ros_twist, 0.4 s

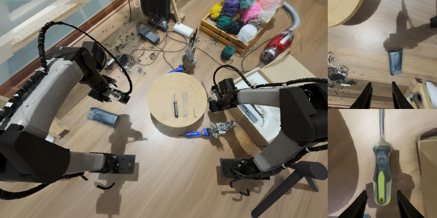R 328 -235 42, 12 4 -99, 27 -96 0, 52. L 289 307 258, -1 1 -100, -92 39 1, 35. Camera 77 57 762, 31 3 -95, 3 -100 -2

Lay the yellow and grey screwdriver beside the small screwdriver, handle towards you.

right_twist: {linear: {x: 0.003, y: 0.000, z: -0.024}, angular: {x: 0.00, y: 0.00, z: 0.00}}
right_gripper: {position: 0.052}
left_twist: {linear: {x: 0.000, y: 0.000, z: 0.000}, angular: {x: 0.00, y: 0.00, z: 0.00}}
left_gripper: {position: 0.036}
